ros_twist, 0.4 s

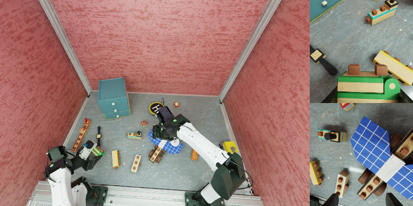R 275 -54 177, 19 32 -93, 7 -95 -32, 63. L 178 289 112, 63 -44 -64, -57 -82 0, 63. Camera -78 -48 896, 63 3 -77, 6 -100 1

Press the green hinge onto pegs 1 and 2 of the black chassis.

right_twist: {linear: {x: 0.008, y: 0.052, z: -0.014}, angular: {x: 0.23, y: 0.09, z: 0.38}}
right_gripper: {position: 0.061}
left_twist: {linear: {x: 0.050, y: -0.138, z: 0.017}, angular: {x: -0.10, y: -0.21, z: -0.32}}
left_gripper: {position: 0.022}
